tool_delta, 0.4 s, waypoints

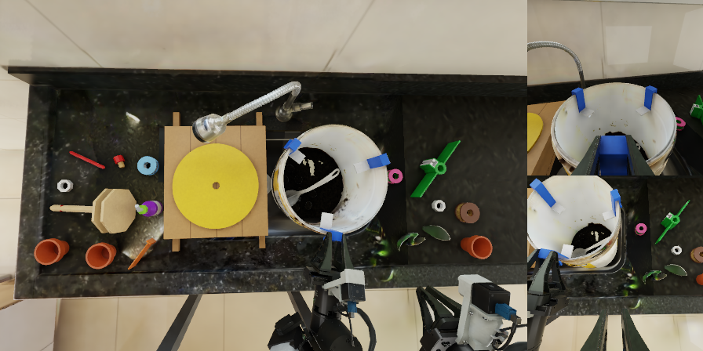R 313 433 -169, 0 82 57, 100 0 0, 16. L 183 516 -86, 16 2 99, 99 2 -16, 26. Camera 692, 6 99 8, 100 -6 0

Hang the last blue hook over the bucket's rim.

R500500500500500500499 L487500499500500498474
